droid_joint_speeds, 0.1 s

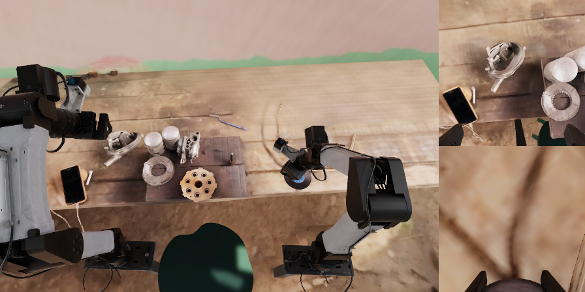R joints 1 98 47 -24 -17 -46, 320 -251 14, 24 31 -92, 76 -65 -1, 52. L joints 13 77 97 -83 7 12, 280 351 312, 46 -2 -89, -2 -100 1, 95. Camera -92 -4 872, 50 1 -86, 2 -100 0

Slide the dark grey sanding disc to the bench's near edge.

[-0.03, -0.09, 0.12, -0.23, -0.04, -0.08, 0.45, 0.00, 0.00, 0.00, 0.00, 0.00, 0.00, 0.00]
